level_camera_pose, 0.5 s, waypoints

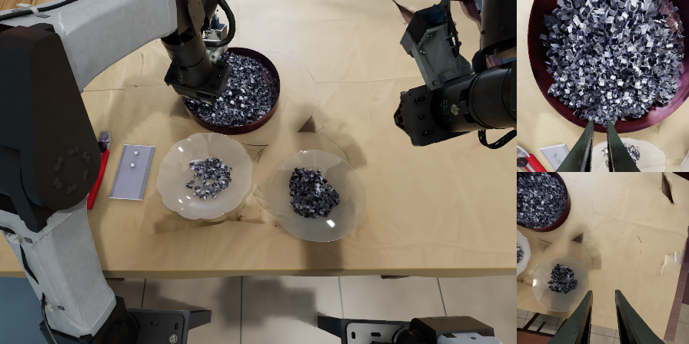R 210 356 241, -6 88 47, 96 -8 28, 32. L -110 485 376, 4 99 14, 95 0 -30, 19. Camera 549, -2 92 40, 100 2 0
R552589310494588547596492528032 L472621344504599514595500470019

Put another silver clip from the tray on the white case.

L477622348506599516593500464019
